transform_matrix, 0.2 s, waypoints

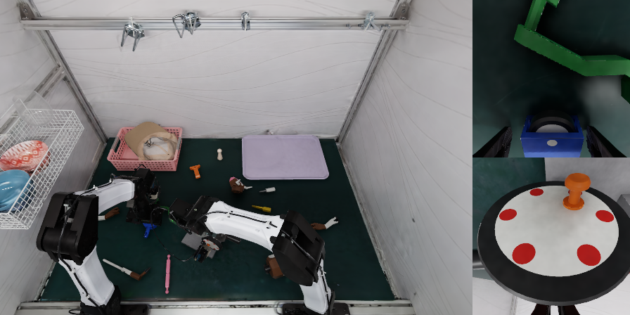R 249 -14 121, 45 -20 -87, 46 88 3, 10. L 307 264 16, -1 1 -100, -11 -99 -1, 74. Camera -125 -61 900, 65 -1 -76, -1 -100 0
right matrix: -0.763 0.465 0.449 0.249 0.419 0.885 -0.204 -0.014 -0.492 0.032 -0.870 0.121; gripper: 0.010
left matrix: 0.994 -0.105 -0.009 0.307 -0.105 -0.994 0.014 0.264 -0.010 -0.013 -1.000 0.016; gripper: 0.074

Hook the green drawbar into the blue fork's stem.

right matrix: -0.762 0.466 0.449 0.249 0.421 0.884 -0.203 -0.014 -0.492 0.035 -0.870 0.121; gripper: 0.000
left matrix: 0.995 -0.101 -0.011 0.306 -0.101 -0.995 0.015 0.264 -0.012 -0.014 -1.000 0.016; gripper: 0.070
